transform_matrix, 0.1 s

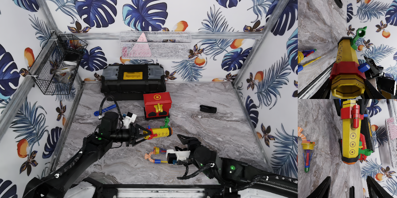R 186 -73 210, 76 51 -41, 53 -12 84, 60. L 219 69 212, 17 -93 -32, 3 -32 95, 48. Camera -122 54 900, 63 1 -78, 1 -100 0
right matrix: -0.381 0.532 0.756 0.186 0.851 -0.117 0.511 -0.073 0.360 0.839 -0.408 0.210; gripper: 0.060
left matrix: 0.985 0.027 0.169 0.219 0.169 -0.318 -0.933 0.069 0.028 0.948 -0.318 0.212; gripper: 0.048

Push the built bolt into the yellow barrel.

right matrix: -0.243 0.377 0.894 0.203 0.916 -0.213 0.339 -0.081 0.318 0.901 -0.294 0.213
left matrix: 0.947 0.292 0.135 0.240 0.194 -0.183 -0.964 0.009 -0.256 0.939 -0.230 0.220; gripper: 0.038
